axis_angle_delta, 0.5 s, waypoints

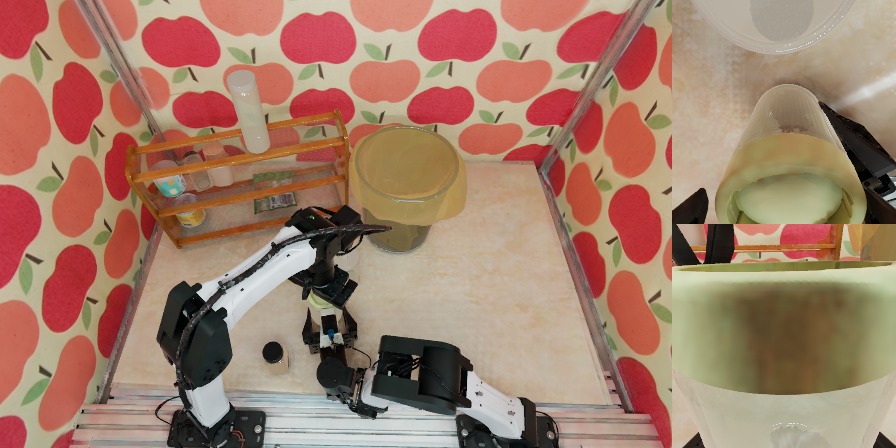R 246 80 56, 98 18 -3, 18 -98 0, 77. L 256 86 141, 0 1 -100, -51 -86 -1, 95. Camera -97 33 919, 57 3 -82, 2 -100 -2

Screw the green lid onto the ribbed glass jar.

right position: 0.0 0.4 2.0; rotation: 0.98 -0.17 0.04 5.6; gripper: 6.1
left position: -2.0 2.7 6.1; rotation: -0.83 -0.17 0.54 4.7; gripper: 9.6
